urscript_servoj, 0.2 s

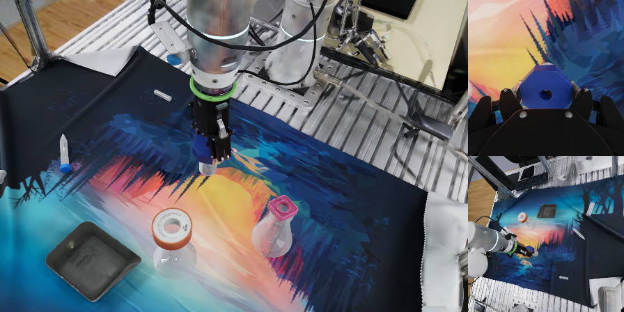R joints -14 -11 25 135 -9 56 47, 433 -22 86, 0 0 -100, -49 -87 0, 72. Camera 909 243 782, -56 -24 -79, -50 86 9
servoj([-0.2521, -0.1958, 0.4312, 2.3609, -0.1527, 0.9694, 0.8246])
rq_move(67)

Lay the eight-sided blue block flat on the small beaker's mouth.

servoj([-0.2493, -0.2163, 0.4227, 2.3688, -0.1637, 0.9875, 0.8306])
rq_move(174)
